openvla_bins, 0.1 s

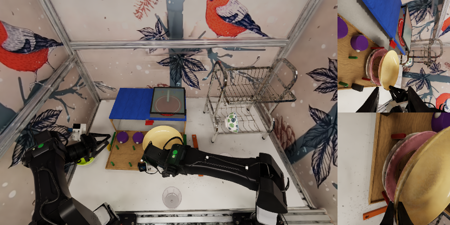R -8 219 679, -9 23 97, -16 -96 22, 4. L -257 113 619, 65 -24 72, 40 -69 -60, 40. Camera 797, -1 -64 -77

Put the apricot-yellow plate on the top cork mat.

128 128 129 128 128 128 0 128 128 128 128 128 128 113
